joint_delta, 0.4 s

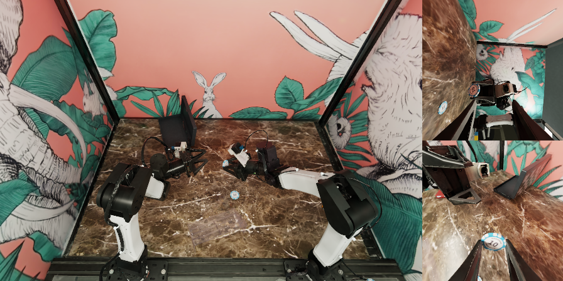R joints 27 101 53 16 -36 -15, 367 -15 121, 36 82 -44, 89 -44 -9, 39. L joints -12 109 37 77 52 -98, 375 85 169, 42 -90 5, 5 8 100, 57. Camera -124 67 878, 64 -1 -77, 0 -100 2

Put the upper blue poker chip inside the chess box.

R497575513795424592497 L500500500500500500501
